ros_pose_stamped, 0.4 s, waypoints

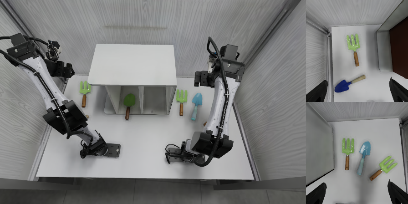R 278 -275 304, 46 1 -89, 0 -100 -1, 92. L 275 398 314, 49 0 -87, 0 -100 0, 92. Camera -183 -45 904, 49 2 -87, 7 -100 2
right_pose: {position: {x: 0.2781, y: -0.2747, z: 0.3040}, orientation: {x: -0.971, y: 0.001, z: -0.237, w: 0.005}}
right_gripper: {position: 0.0918}
left_pose: {position: {x: 0.2747, y: 0.3979, z: 0.3138}, orientation: {x: -0.967, y: 0.000, z: -0.253, w: 0.000}}
left_gripper: {position: 0.0918}

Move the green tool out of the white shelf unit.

left_pose: {position: {x: 0.2362, y: 0.3753, z: 0.3138}, orientation: {x: -0.972, y: 0.008, z: -0.233, w: 0.040}}
left_gripper: {position: 0.0497}
